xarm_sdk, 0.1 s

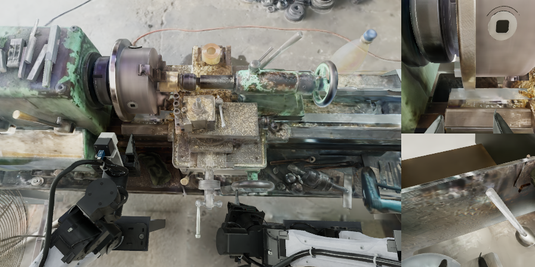R 90 -45 935, 49 25 -83, 3 95 31, 22. L 241 252 1103, 97 0 -23, 0 -100 1, 39. Camera 63 45 1709, 31 2 -95, 2 -100 -1
right.set_servo_cartesian([90.0, -45.0, 935.4, 159.7, 27.5, 168.4])
right.set_gripper_position(200)
left.set_servo_cartesian([240.6, 251.9, 1102.9, 178.6, -76.7, 1.5])
left.set_gripper_position(360)

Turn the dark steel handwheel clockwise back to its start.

right.set_servo_cartesian([101.7, -82.6, 948.3, 167.4, 31.9, 170.4])
right.set_gripper_position(201)
left.set_servo_cartesian([240.5, 252.0, 1103.0, 178.5, -76.7, 1.6])
left.set_gripper_position(371)
